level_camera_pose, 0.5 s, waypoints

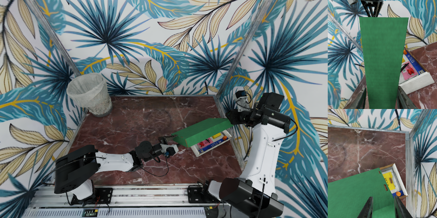R 346 489 360, -8 72 69, 99 0 11, 31. L 79 602 266, 90 0 44, 35 61 -71, 43. Camera 798, 1 78 62, 100 -1 0
R587622340492572569599500511031 L520651316590500544535561429043

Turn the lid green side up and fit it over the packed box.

R587622340493571571600500510030 L524650319589500545501600498032
